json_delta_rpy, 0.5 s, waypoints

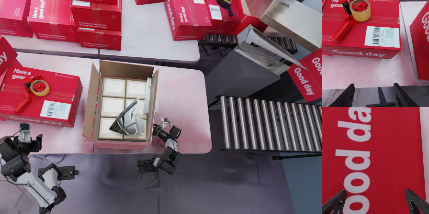R 266 -282 108, 60 79 -17, -1 -20 -98, 94. L 189 351 330, 67 -5 -74, -8 -100 -1, 61. Camera -9 -23 1415, 29 -25 -92, -8 -97 24

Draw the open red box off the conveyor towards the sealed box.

{"right": {"position": {"x": 24.0, "y": -9.3, "z": -5.5}, "rotation": {"roll": 7.4, "pitch": 10.3, "yaw": 5.8}, "grip": 1.00}, "left": {"position": {"x": 0.0, "y": 0.2, "z": -0.4}, "rotation": {"roll": -0.2, "pitch": 0.4, "yaw": -0.4}, "grip": 0.66}}
